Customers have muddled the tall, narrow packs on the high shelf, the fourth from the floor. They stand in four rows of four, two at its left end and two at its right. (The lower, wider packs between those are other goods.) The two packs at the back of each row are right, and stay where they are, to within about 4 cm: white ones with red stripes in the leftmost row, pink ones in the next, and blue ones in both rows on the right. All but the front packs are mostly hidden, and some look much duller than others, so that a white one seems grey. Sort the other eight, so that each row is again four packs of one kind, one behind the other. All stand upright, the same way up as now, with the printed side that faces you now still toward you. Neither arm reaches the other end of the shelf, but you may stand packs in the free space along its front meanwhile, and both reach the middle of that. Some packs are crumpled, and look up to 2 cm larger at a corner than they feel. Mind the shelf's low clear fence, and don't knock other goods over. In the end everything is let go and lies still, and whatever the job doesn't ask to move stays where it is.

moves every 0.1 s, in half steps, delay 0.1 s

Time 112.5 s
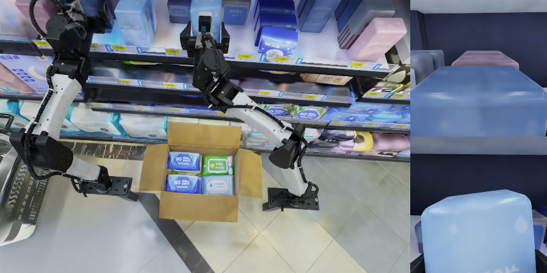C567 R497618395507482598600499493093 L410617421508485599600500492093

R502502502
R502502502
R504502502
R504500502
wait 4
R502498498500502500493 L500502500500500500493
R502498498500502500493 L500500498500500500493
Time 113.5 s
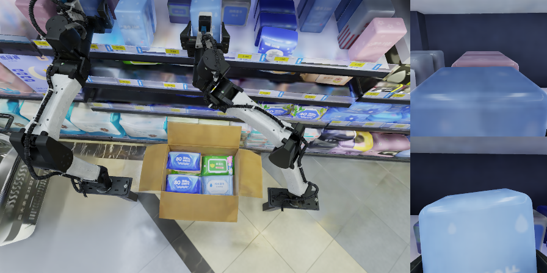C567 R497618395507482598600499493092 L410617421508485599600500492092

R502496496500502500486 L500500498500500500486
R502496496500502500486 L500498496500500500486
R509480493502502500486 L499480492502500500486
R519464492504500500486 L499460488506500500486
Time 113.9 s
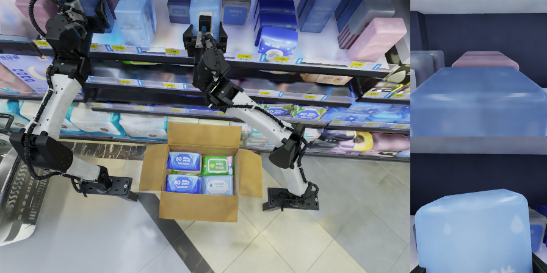C567 R497618395508482598600499492078 L410617421508485599600500492079

R535424483512500499486 L497424464518500499486
R550386474518500499486 L495390438530500498486
R561360465524500500486 L492366402532500497486
R553372464525498506493 L492372404530500498493
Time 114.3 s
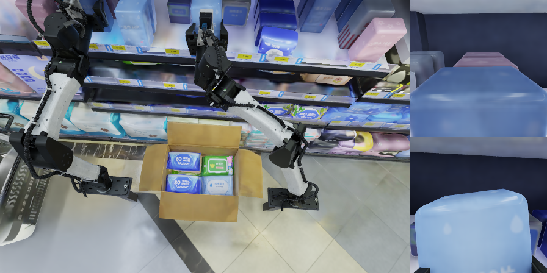C567 R499614395509481598599496490073 L410616421508487599600500492072

R535404467519496507493 L492380408530500498493
R537400461520494504493 L493368388530500498493
R535402461521492506490 L494392406526500498490
R546404452521492508490 L497404392522500498490
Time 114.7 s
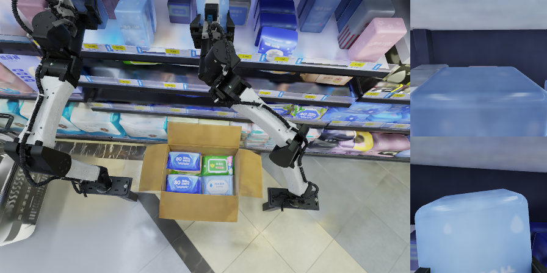C567 R502608395510478597599494489072 L409607414508483598600500492072

R556408443519494508490 L496412378522500498490
R559408441519494510490 L497422384520500498490
R569400432521494516490 L512436381518498499490
R570400424524494520490 L527460387516498499490
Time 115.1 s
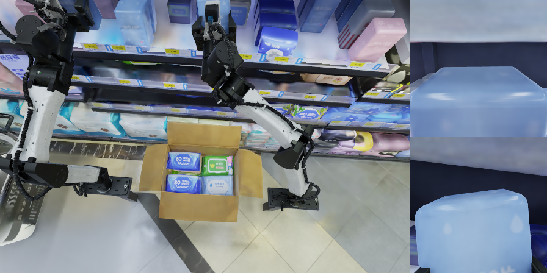C567 R504608393508478597599490490072 L409599402509478597600499491072

R570406422524494518490 L538484397510496499490
R571410416522494518490 L538496405508492501490
R575414412522494520490 L533494407508488501490
R569418414522494520490 L521490416510486499490
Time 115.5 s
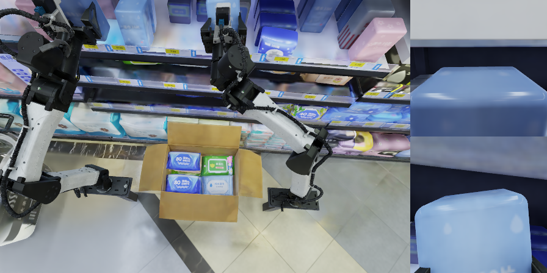C567 R509606389508477597599489489072 L417598391513477596599500486072

R573422406522494520490 L525484432510486497490
R576428399520494520490 L532480447512484497490
R578438399518496519490 L539478459512484495490
R587436409518496521490 L548478468514484495490
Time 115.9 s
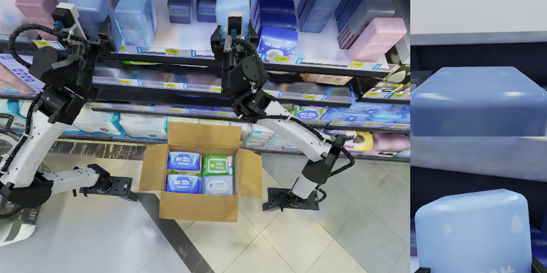C567 R516606380507476597599489491072 L430600381515478596599502486072

R594436420518498523490 L551482480511484493490
R598442428518498521490 L557484483509486493490
R583446441516498519490 L535478483511486493490
R592448450516498519490 L532468479511488491490
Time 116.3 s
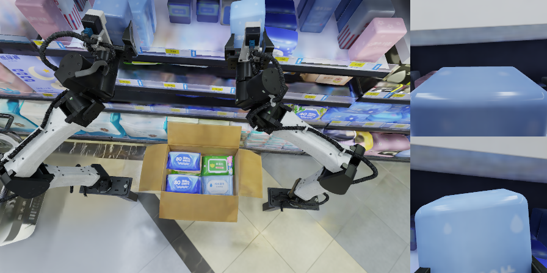C567 R525604372506475597599491491072 L444603380514479597599505487072

R601452458515498517490 L532458473515488487490
R617458462513496515490 L548452470515490485490
R597454464515494515490 L534456473513492485490
R589456463515490515490 L530460477511492487490
